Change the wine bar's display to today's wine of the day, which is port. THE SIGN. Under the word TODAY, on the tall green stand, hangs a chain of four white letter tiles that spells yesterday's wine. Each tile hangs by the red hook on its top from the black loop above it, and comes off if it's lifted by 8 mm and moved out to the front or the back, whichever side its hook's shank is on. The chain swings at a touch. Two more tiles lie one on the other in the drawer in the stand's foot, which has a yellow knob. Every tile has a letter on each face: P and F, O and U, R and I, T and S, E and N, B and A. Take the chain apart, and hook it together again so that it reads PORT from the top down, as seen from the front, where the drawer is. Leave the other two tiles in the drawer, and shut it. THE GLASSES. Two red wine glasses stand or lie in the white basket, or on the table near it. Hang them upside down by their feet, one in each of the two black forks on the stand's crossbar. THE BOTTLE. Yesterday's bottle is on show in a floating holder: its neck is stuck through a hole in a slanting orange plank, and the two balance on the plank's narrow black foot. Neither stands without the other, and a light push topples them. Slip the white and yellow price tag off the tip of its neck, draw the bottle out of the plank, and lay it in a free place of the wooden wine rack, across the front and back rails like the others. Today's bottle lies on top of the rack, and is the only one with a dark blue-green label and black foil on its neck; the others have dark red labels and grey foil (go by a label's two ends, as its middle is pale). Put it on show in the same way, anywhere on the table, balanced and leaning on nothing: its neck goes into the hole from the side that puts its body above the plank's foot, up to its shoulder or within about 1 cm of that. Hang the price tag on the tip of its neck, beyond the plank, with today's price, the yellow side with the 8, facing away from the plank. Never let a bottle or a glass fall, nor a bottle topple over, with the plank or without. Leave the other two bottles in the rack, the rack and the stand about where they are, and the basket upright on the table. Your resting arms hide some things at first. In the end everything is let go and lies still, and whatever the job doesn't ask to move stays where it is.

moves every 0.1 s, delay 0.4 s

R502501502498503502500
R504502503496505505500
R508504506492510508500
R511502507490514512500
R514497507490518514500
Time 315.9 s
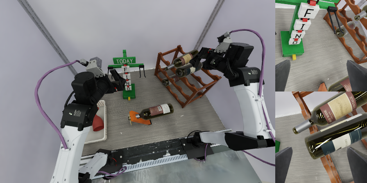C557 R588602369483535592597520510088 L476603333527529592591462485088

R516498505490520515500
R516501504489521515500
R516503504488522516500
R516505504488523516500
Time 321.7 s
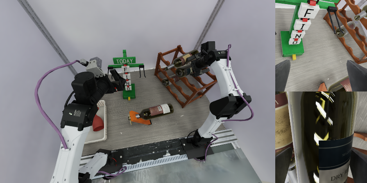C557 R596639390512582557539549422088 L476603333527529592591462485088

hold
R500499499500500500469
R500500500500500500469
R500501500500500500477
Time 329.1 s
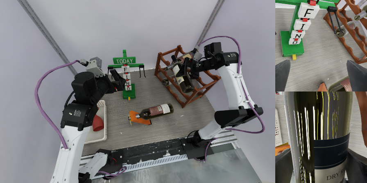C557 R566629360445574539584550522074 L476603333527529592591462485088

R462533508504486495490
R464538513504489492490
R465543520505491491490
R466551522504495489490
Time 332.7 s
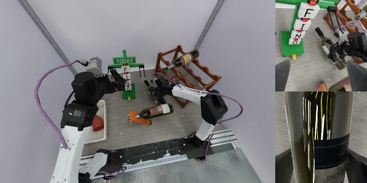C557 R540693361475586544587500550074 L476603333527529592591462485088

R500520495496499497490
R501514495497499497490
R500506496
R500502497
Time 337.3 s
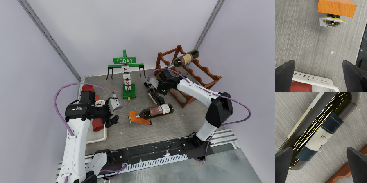C557 R544673357462589525530486594087 L472649301565571526535502406075

R491449459499484503500 L514511501
R489451456499485503500 L512507501
R494461464499489503500 L508505500
R494463463499491503500 L506503497498498499500
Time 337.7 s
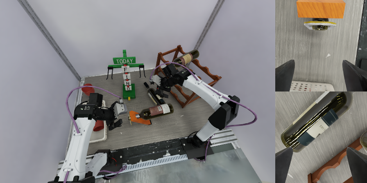C557 R543659353457588521514483598087 L478656299568571518526500403075

R494467460498491502500 L503501496497498499500
R491464455499490502500 L502501494497499499500
R493467463499492503500 L502501494497499498500
R496471461499492503500 L502501494497500498500
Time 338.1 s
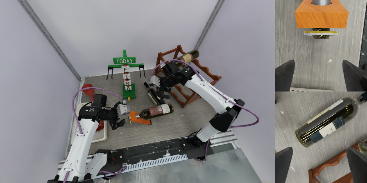C557 R539650344454587516501483599087 L481658301568571520526502403075

R497475458499493502500 L502501494497500498500
R494477451498491502500 L502500494
R496479460499493502500 L502500495
R498483462499495502500 L502500495
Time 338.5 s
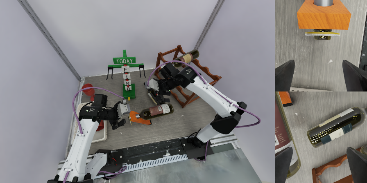C557 R535644333453588510490484598087 L481658301567571520527502404075

R499487462498496501500 L502499496
R499490465498496501500 L503499496
R501497467498497500500 L502499498
R504504474498499499500 L502499499
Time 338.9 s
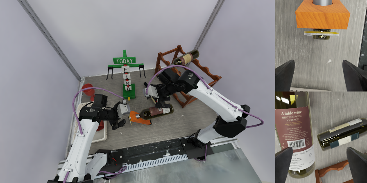C557 R531642323452587504479484597087 L481658300567571520527501404075

R505511485
R503511493
R502510501500503502500
R501506503501503503500
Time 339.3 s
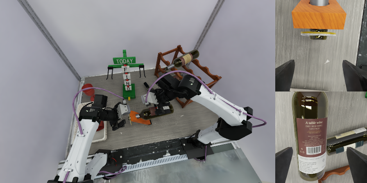C557 R529642313452588500472485595087 L481658299568571518527499404075

R501501504501503504500
R501499504501503504500
R502499503501503504500
R502499503501503504500
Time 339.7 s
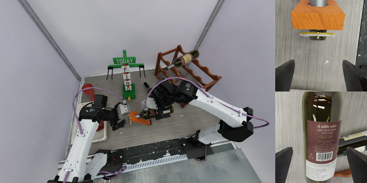C557 R529648310455589498470487595087 L481658299569570518527499404075

R503501503501503503500
R503497503501503503500
R503495503501503503500
R503492503501503503500
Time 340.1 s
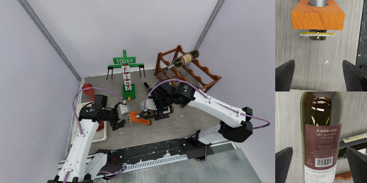C557 R529651311454589498470487595087 L481658299569570518527499404075

R504492503500503503500
R505492502500503503500
R505492502500503503500
R504493500500503502500
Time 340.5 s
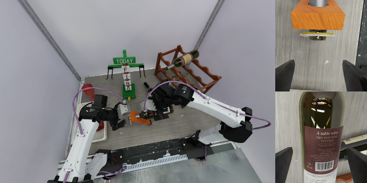C557 R528653311453588498470486595087 L481658299569570518527499404075

R503495501
R501499501
hold
hold
